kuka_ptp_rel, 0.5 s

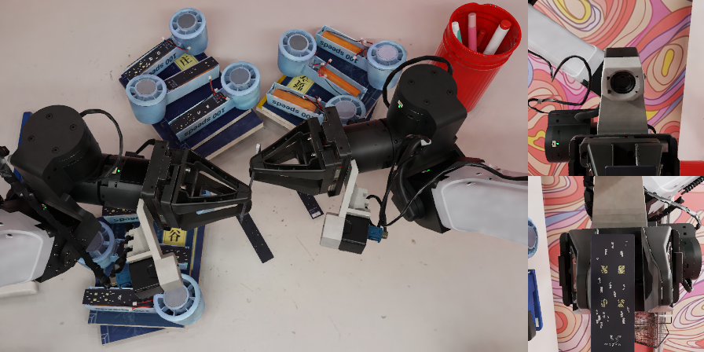R joints 25 97 42 53 -77 -91, 255 -9 210, -20 98 0, 1 1 100, 19. L joints -27 88 32 56 72 90, 215 16 217, -16 -99 1, 1 -1 -100, 31. Camera -2 -3 711, 44 -2 -90, -2 -100 1

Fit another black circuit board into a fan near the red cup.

R: PTP_REL {A1 -1.00, A2 -0.60, A3 -0.08, A4 -1.51, A5 -0.15, A6 43.18}
R: GRIP(0.0)
L: PTP_REL {A1 2.12, A2 -6.70, A3 12.17, A4 -52.46, A5 -1.71, A6 25.38}
L: GRIP(43.7)
